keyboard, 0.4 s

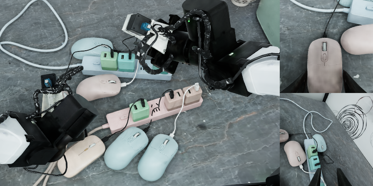R 4 550 450, -69 45 56, 38 -44 81, 26. L -180 704 340, -10 74 66, 99 -2 16, 66. Camera 724, 0 87 50, 100 0 0

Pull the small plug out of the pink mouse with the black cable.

R> a50 f15 w9 i3 q12 l4 x1 L> r11 i2 e6 x41
